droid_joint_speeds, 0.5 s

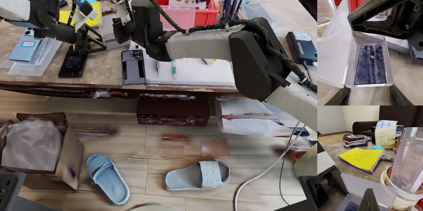R joints 48 171 144 21 6 0, 526 156 77, 74 66 -11, 67 -75 0, 1. L joints -6 134 84 -4 53 43, 491 211 15, 26 -83 -49, -94 -34 7, 61. Camera -86 4 417, 60 1 -80, 1 -100 0

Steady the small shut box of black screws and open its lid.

[0.00, 0.01, 0.01, 0.00, 0.00, 0.00, 1.00, -0.01, 0.00, 0.01, -0.02, 0.00, 0.01, 0.46]
